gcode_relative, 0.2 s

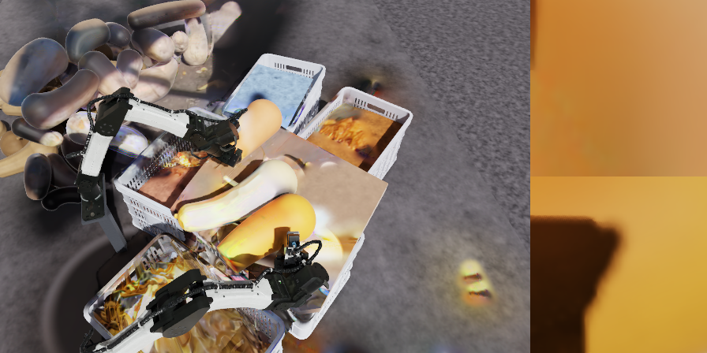R 572 -132 75, 29 91 -30, 95 -30 1, 42. L 493 313 55, 44 39 -81, 62 -78 -4, 93. Camera 328 -664 1098, 19 61 -77, 95 -30 0

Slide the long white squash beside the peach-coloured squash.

T2 G91 G1 X0.1 Y1.7 Z0.1 A6.1 B4.0 C-2.8 S51.9
